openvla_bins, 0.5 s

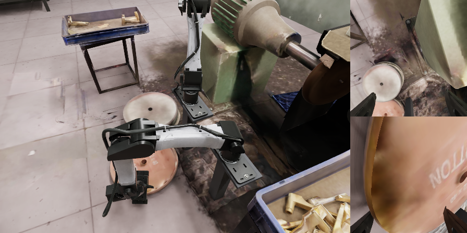R -145 322 937, 5 23 97, 1 -97 23, 92. L 85 -522 1020, 1 40 92, 100 4 -3, 92. Camera 952, 0 -69 -73

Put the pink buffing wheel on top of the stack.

124 141 130 124 121 126 255 128 128 128 128 128 128 255
